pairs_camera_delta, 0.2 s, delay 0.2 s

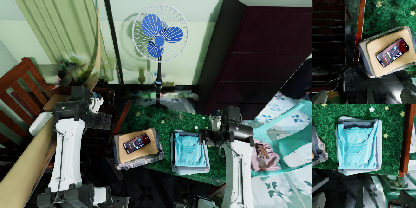R 252 166 672, -1 32 95, 100 9 -1, 95. L -264 88 678, 1 28 96, 100 8 -3, 95. Camera 943, 2 -68 -74

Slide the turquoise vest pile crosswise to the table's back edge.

R: position x=-25 y=+50 z=+24 rotation rx=+1.0 ry=+0.2 rz=-0.7
